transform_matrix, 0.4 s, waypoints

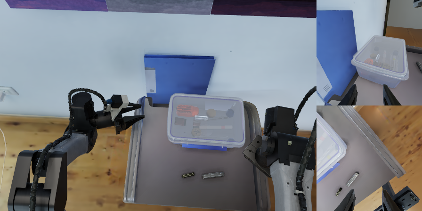R 235 -298 182, 14 -15 -98, -70 -71 0, 39. L 403 55 145, 28 -95 -14, -96 -29 2, 38. Camera 52 -23 919, 43 2 -90, 1 -100 -2
right matrix: 0.699 -0.700 0.144 0.235 -0.685 -0.714 -0.145 -0.298 0.204 0.003 -0.979 0.182; gripper: 0.039
left matrix: 0.062 -0.958 0.280 0.403 -0.128 -0.286 -0.950 0.055 0.990 0.023 -0.141 0.145; gripper: 0.038

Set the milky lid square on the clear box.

done
